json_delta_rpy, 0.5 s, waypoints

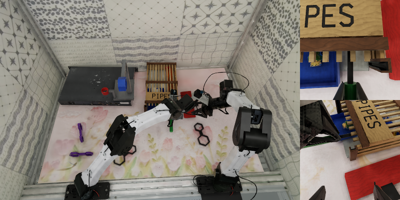R 360 -242 108, 24 72 -65, 94 -33 -1, 67. L 366 -119 72, 56 -2 -83, -9 -100 -4, 17. Camera -138 5 928, 57 -1 -82, -5 -100 -2

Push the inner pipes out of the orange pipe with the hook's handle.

{"right": {"grip": 0.74}, "left": {"position": {"x": 8.8, "y": -10.2, "z": -6.4}, "rotation": {"roll": -0.9, "pitch": 2.6, "yaw": -2.9}, "grip": 0.00}}
